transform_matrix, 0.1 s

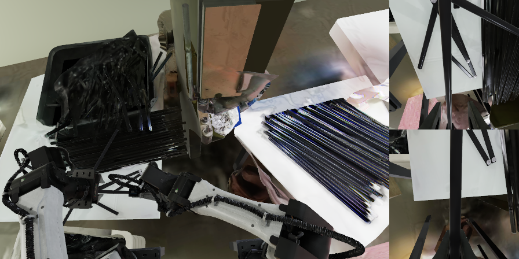R 194 100 82, 18 30 -94, 98 -9 16, 10. L 213 293 126, 18 -17 -97, 98 -7 20, 33. Camera 54 12 798, 45 -3 -89, -7 -100 0
right matrix: 0.036 0.983 0.183 0.194 0.950 -0.091 0.300 0.100 0.311 0.163 -0.936 0.082; gripper: 0.010
left matrix: 0.104 0.978 0.182 0.213 0.983 -0.073 -0.168 0.293 -0.151 0.196 -0.969 0.126; gripper: 0.033

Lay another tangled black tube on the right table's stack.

right matrix: 0.045 0.986 0.162 0.186 0.945 -0.095 0.313 0.059 0.324 0.139 -0.936 0.090; gripper: 0.000
left matrix: -0.030 0.988 0.154 0.212 0.983 0.057 -0.177 0.301 -0.183 0.146 -0.972 0.135; gripper: 0.034
